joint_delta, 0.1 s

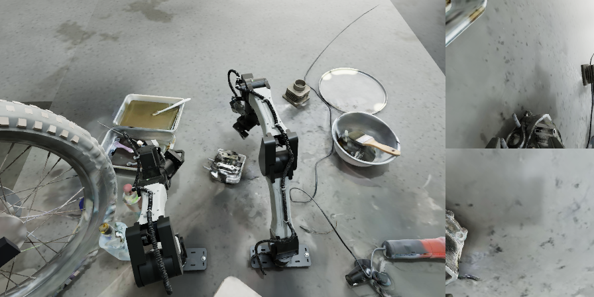R joints 10 130 129 -86 5 -29, 445 -111 145, 8 -9 -99, 62 -77 12, 93. L joints 14 67 31 -2 31 -44, 336 170 142, 79 -33 -52, 27 -57 78, 33. Camera -190 20 968, 56 -1 -83, -3 -100 -1

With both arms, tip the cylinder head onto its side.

R554458465480506452501 L480518438621527414499
